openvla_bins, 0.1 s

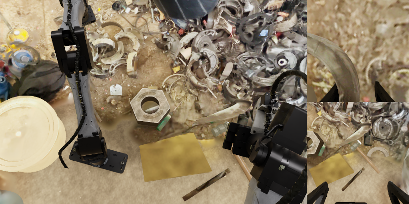R 237 87 643, 11 -8 99, 97 24 -9, 93. L -303 -339 1115, -19 5 98, 90 -39 19, 54. Camera 928, 0 -38 -93

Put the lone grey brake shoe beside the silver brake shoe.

134 128 136 122 128 113 148 127 127 121 128 128 128 148
